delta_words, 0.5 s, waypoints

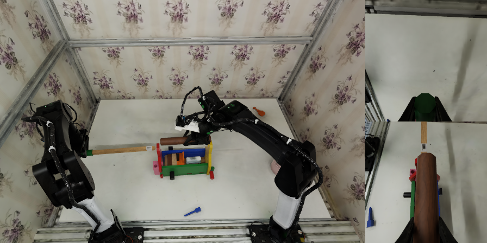R 15 656 451, -69 73 -3, -6 -1 100, 29. L -397 699 419, 2 100 0, -7 0 100, 24. Camera 875, 0 77 64, 100 0 0

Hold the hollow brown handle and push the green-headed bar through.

R left 4 down 2 near 2 tipnear 1 ccw 1 tipleft 2 close 13 L close 14
